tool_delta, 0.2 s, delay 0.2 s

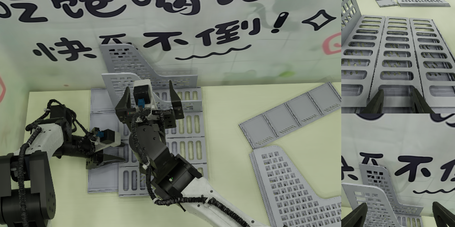R -47 765 358, -7 13 99, 99 -13 9, 93. L -140 1022 284, 88 48 0, 4 -7 -100, 40. Camera 1050, 0 93 36, 100 0 0

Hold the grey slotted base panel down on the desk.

R439558484507467492501 L519531484504500509499
